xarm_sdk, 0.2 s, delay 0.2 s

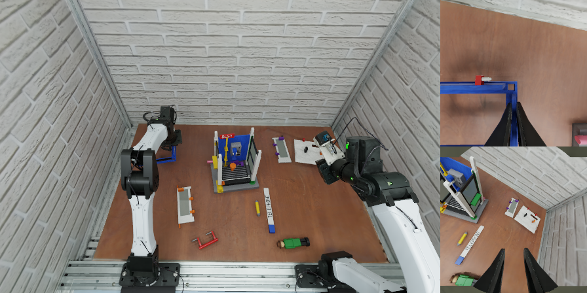R 287 -271 313, 74 5 -68, 36 -87 33, 29. L 549 294 79, 42 2 -91, 16 -99 5, 6. Camera -121 68 897, 62 0 -78, 1 -100 1
right.set_servo_cartesian([287.5, -271.1, 313.3, 154.1, -41.3, 40.4])
right.set_gripper_position(277)
left.set_servo_cartesian([548.8, 294.5, 79.1, 177.0, -24.4, 10.4])
left.set_gripper_position(56)

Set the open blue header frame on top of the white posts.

right.set_servo_cartesian([302.2, -246.3, 312.9, 142.8, -39.5, 56.6])
right.set_gripper_position(271)
left.set_servo_cartesian([516.4, 266.3, 154.2, 175.8, -25.9, 16.0])
left.set_gripper_position(0)
